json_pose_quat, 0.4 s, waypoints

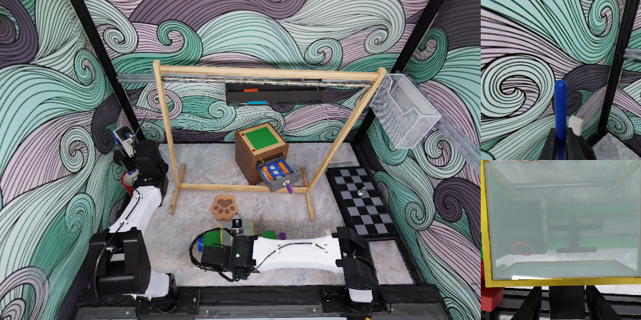R 116 73 113, 41 3 -91, 7 -100 0, 41. L 400 466 344, 56 83 1, 83 -56 0, 9. Camera -128 68 888, 65 0 -76, -1 -100 0
{"right": {"position": [0.116, 0.073, 0.113], "rotation": [0.006, -0.977, -0.034, -0.210], "gripper": 0.041}, "left": {"position": [0.400, 0.466, 0.344], "rotation": [0.334, -0.620, -0.329, -0.629], "gripper": 0.009}}

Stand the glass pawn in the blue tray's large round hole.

{"right": {"position": [0.109, 0.069, 0.130], "rotation": [0.007, -0.977, -0.037, -0.210], "gripper": 0.042}, "left": {"position": [0.400, 0.466, 0.345], "gripper": 0.000}}
